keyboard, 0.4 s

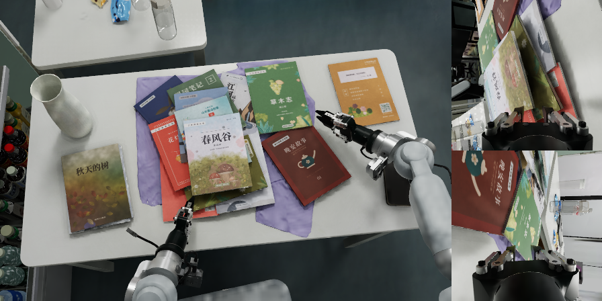R 278 1080 505, -70 38 61, -28 -93 25, 26. L -91 1061 233, 20 57 80, -13 82 -56, 30. Camera 1133, 0 94 34, 100 0 0

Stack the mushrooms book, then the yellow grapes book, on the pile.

R> d1 f2 w1 L> x1
